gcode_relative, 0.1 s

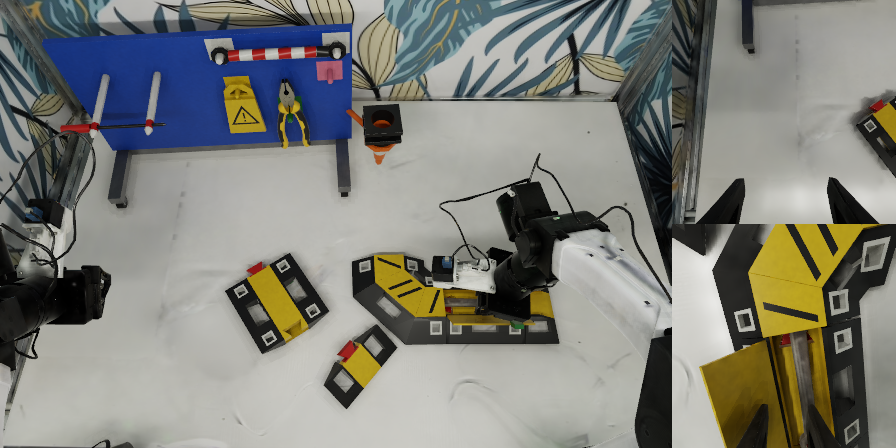R 276 -217 66, 1 23 -97, 98 -17 -3, 26. L 252 357 218, 57 -1 -82, -1 -100 0, 58. Camera -10 -2 861, 48 2 -88, 1 -100 -2

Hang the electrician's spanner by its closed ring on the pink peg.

T1 G91 G1 X1.0 Y-0.5 Z-0.9 A0.0 B0.0 C0.0 S24.6
T2 G91 G1 X0.0 Y0.0 Z0.0 A0.0 B0.0 C0.0 S58.4
